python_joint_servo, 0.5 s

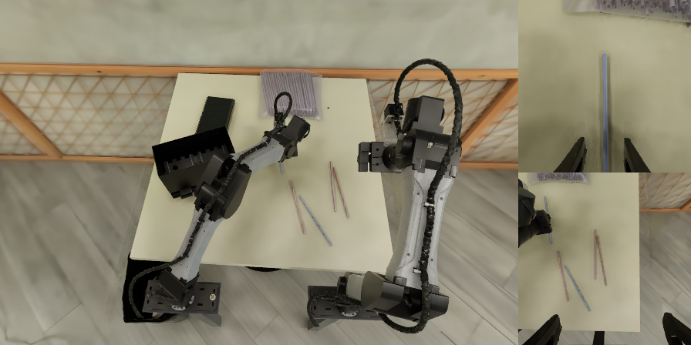R joints -12 76 98 -84 -7 -11, 274 -268 318, 49 1 -87, 1 -100 -1, 93. L joints -35 137 107 -31 -24 -37, 501 -40 36, 59 8 -80, 13 -99 1, 36. Camera -138 -5 952, 50 3 -86, 3 -100 -1
right.servo_j([-0.217, 1.330, 1.716, -1.457, -0.118, -0.188])
right.gripper.move(0.093)
left.servo_j([-0.613, 2.385, 1.863, -0.545, -0.416, -0.642])
left.gripper.move(0.036)

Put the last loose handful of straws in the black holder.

left.servo_j([-0.615, 2.440, 1.838, -0.475, -0.445, -0.649])
